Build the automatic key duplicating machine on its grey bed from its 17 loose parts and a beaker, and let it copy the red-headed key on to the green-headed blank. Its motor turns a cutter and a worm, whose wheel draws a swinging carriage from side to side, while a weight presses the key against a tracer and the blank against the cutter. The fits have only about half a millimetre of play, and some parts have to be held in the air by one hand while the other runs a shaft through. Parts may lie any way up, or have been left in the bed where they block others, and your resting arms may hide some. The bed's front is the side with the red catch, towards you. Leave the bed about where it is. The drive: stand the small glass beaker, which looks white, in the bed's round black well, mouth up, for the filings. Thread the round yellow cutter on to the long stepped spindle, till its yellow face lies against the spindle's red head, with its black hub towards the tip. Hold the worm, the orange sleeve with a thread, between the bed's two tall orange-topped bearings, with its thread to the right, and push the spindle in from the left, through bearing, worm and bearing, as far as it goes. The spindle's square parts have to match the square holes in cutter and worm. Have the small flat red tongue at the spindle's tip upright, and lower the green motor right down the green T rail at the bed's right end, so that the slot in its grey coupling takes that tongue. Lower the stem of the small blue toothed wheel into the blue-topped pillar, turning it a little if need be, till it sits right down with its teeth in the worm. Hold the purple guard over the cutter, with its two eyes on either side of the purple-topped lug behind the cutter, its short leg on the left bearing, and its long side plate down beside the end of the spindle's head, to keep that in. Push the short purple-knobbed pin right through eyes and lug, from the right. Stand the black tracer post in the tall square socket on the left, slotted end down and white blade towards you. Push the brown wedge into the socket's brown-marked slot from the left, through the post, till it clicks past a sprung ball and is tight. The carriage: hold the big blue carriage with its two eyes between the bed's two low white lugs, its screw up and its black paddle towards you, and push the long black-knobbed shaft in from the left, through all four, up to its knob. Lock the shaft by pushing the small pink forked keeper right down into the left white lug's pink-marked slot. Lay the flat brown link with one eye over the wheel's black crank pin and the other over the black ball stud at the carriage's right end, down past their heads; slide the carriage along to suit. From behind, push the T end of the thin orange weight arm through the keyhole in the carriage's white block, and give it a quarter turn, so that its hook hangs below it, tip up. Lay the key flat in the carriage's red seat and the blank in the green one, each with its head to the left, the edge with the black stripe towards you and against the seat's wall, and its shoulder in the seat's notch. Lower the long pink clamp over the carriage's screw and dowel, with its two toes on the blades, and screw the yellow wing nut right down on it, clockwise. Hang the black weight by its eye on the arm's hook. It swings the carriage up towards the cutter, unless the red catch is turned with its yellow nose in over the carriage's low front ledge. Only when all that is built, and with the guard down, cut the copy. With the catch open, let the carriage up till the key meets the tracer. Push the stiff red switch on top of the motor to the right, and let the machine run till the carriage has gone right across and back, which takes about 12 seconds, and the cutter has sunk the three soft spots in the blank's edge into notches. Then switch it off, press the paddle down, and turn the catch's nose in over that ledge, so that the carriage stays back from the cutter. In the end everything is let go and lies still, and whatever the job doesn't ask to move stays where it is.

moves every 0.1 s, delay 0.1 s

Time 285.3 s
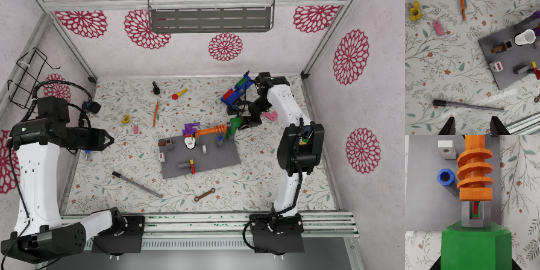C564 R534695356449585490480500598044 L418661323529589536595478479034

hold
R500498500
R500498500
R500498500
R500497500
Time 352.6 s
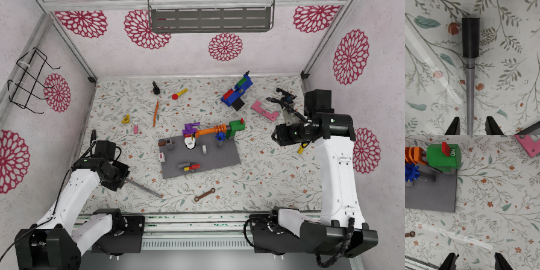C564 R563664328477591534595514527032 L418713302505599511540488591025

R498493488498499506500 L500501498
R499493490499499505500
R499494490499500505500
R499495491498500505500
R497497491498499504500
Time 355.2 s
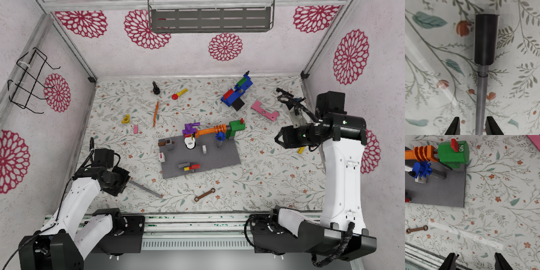C564 R564661324470589534594523525032 L418719300508598517540482590025

L503503515508502499500
L503504514506502499500
L503505510504502499500
L503505508503502499500
L504506506503502499500
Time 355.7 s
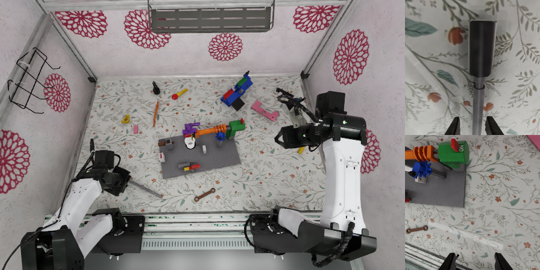C564 R564661324470589534594523525032 L417722302508598520539479589025

L504506505502502499500
L504504506502502499500
L503500507503501499500
L503499507503501499500
L503499507503501499500
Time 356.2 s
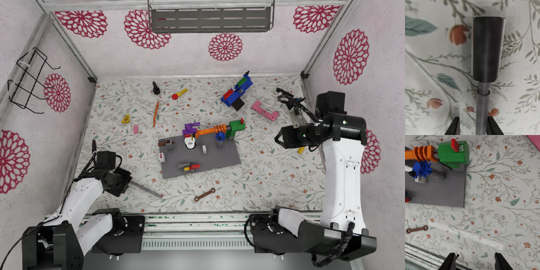C564 R564661324470589534594523525033 L418725301509598518540480589025

L503499507503501499500
L503499507503501499500
L503499507503501499500
L503499507503501499500
L503499507503502499500
L503499507503502499500
L503499507503501499500
L503499507503501499500
L503499507503501499500
L503499507503501499500
L503499507503501499475
L503499507503501499475
L503499506503501499491
L502499504502501499491
L501499503502501499491
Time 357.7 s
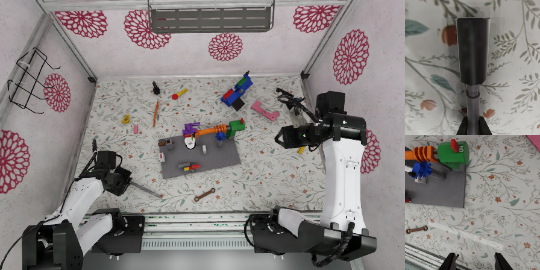C564 R564661324470589534594522525033 L418725302509598520540478589009

L501499503
L500499502
L500499502
hold
hold
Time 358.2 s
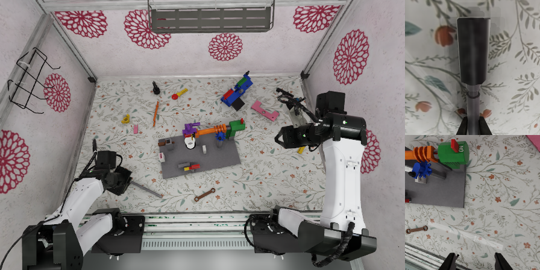C564 R564661324470589534594522525033 L419724303510597521541477588009

hold
hold
R494496507504495499500
R488492513509491499500
R479487519513486499500
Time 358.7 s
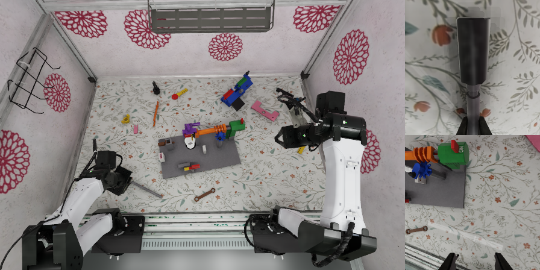C564 R564661325470589535594522526033 L419724303510597521542476588009

R472483522517482499500
R466479522519479500500 L501490495497499500491
R463475523521478501500 L502481489495499499491
R463474520520479502500 L507469498496500496491
R464473517520480502500 L512462509497501493491
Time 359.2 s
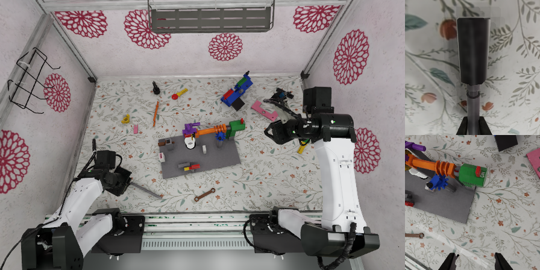C564 R554657331463583541586514548033 L419722302511598519542478588009

R468474515518483502500 L515464513497501492491
R469474512517484503500 L518467515496501490491
R469474511517484503500 L520469515496502489491
R468473510517484503500 L521467517495502489491
R475476508515487503500 L517475512497501491491
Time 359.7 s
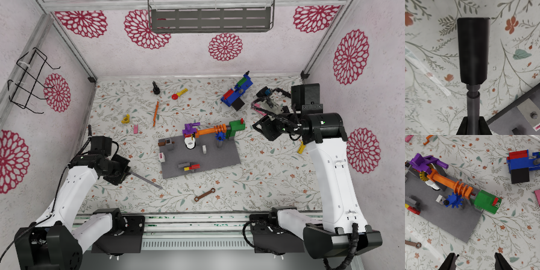C564 R543653335455576546576506565033 L423708310520596519542474587009

R475475507515487503495 L519475513496502491491
R473474506515486503495 L521474513495502490491
R467472505516484504500 L524468520496502488491
R473475504514487504500 L519475515497501490491
R473475504514487504500 L520475512496501489491
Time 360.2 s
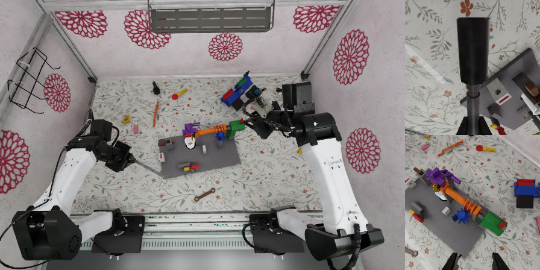C564 R534648336447570548565498576028 L430697319531594517542471586009

R471474503515487504500 L523475512495502489491
R466472502516485504500 L527469519495502487491
R473475502514488504500 L522475514496502489491
R473474502515488504500 L523476512495501489491
R470473502515487505500 L526476512494502488491
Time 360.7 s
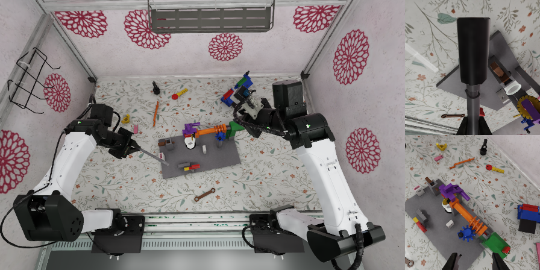C564 R526644337440564548555490583028 L436688327542590514541467585009

R464472500517485505500 L530470518494503486491
R472475500514488505500 L524476513495502488491
R472477501513489505500 L525477511494501487491
R471479500512489505500 L529476510492502486491
R466480499513487505500 L534471516492503484491
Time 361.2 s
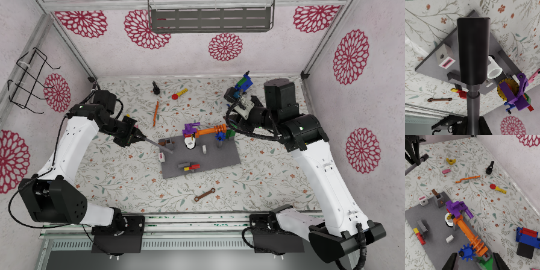C564 R516639336432556547545481587028 L443680334552585510540465585009

R473483500511490504500 L527477511493502487491
R477490502508492503500 L529478508492502487491
R479495503505493503500 L532476508490502485491
R477500502504493502500 L538472515490503483491
R481500503503495502500 L530479509491502486491
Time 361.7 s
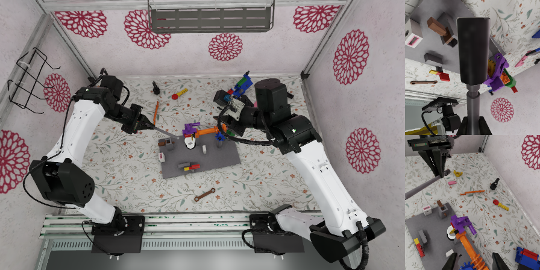C564 R508636334427551545538476589028 L453672343564577504539464585009

R486499502503496502500 L531480506490502485491
R492499503502498502500 L534478506488502484491
R494500504 L539475511488503483491
R494501503 L545478511487503482491
R494501503 L546481506485503482491
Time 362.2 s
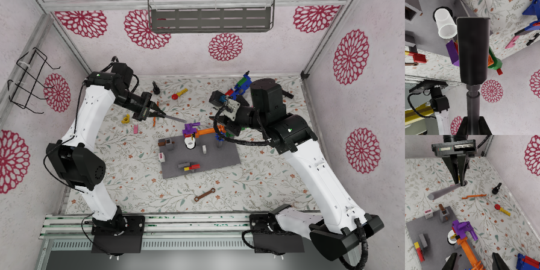C564 R506636334425549544536474590028 L464665351575566497537463585009

R495501502 L541483502485503483491
R496501502 L537488500486502486491
R497500501 L532492498487501489491
R498500499 L529494497489501491491
L524494498491500492491
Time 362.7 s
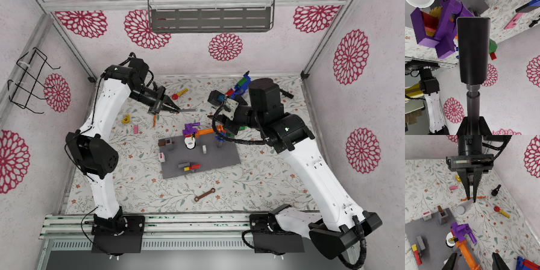C564 R504636335424549544535474590028 L478664353582555487535468588009

L520496497493500493491
L515497495494500495491
L514499493494501496491
L513500491494501496491
L513499490494501496491
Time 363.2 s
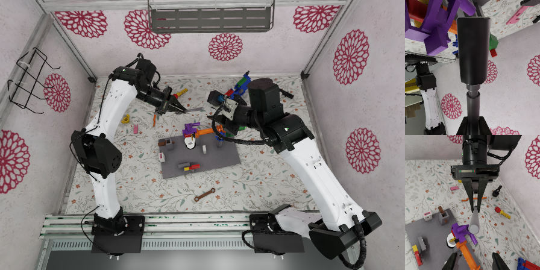C564 R504636335424548543535474590028 L483664353583553485535471589009

L512500490494501496491
L511495490495501496491
L509491492497501496491
L507489493497500496491
L506489493497500495491
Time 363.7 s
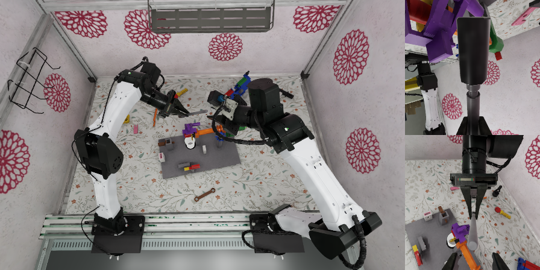C564 R504636335424548543535474590028 L485667352583553482536474590009

L505489493497500496491
L505488493497501496491
L504487493498501496491
L503488494499500497491
L502490497
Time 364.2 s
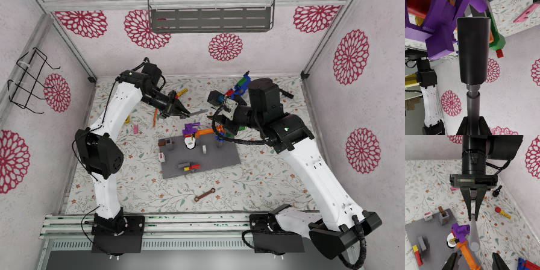C564 R504636335424548543535474590028 L486667351584550481535476590009

L500493498
L500497499
hold
L500502501
L500503501
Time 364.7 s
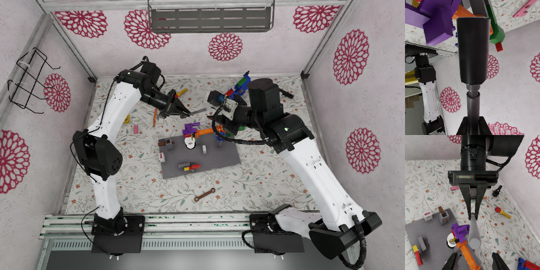C564 R504636335424548543535474590028 L486664350585549481535475590009

L500503501
L499502501
L499503500
L499503500
L499502500
hold
